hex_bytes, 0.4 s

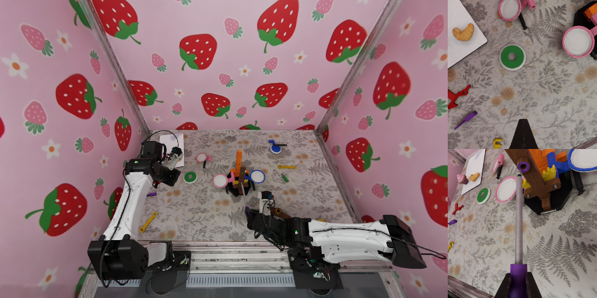R 99 752 274, -45 61 66, 85 52 10, 15. L -216 682 403, 22 89 40, 90 -2 -44, 0. Camera 886, -1 78 63, 100 1 0

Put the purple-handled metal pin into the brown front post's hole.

8018017FB800800800FFF800800800800800800FFF
